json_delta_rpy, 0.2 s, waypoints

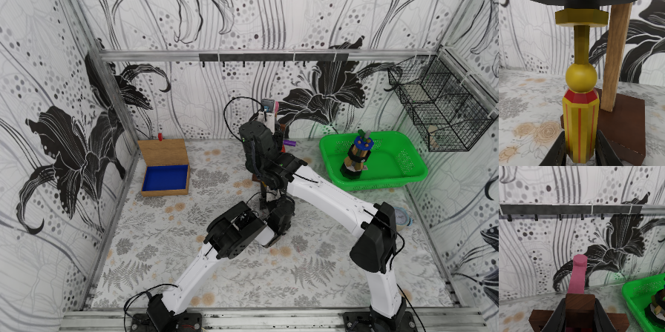R 461 7 381, 97 -23 -10, -23 -97 -1, 25. L 465 5 59, 97 26 -1, 26 -97 -1, 24. Camera -143 68 919, 63 0 -78, -1 -100 0

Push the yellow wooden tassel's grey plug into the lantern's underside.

{"right": {"position": {"x": -1.6, "y": 3.0, "z": -0.8}, "rotation": {"roll": 0.0, "pitch": 0.1, "yaw": 0.4}, "grip": 0.00}, "left": {"position": {"x": 1.7, "y": -0.7, "z": 7.4}, "rotation": {"roll": -0.6, "pitch": -1.3, "yaw": 0.1}, "grip": 0.00}}
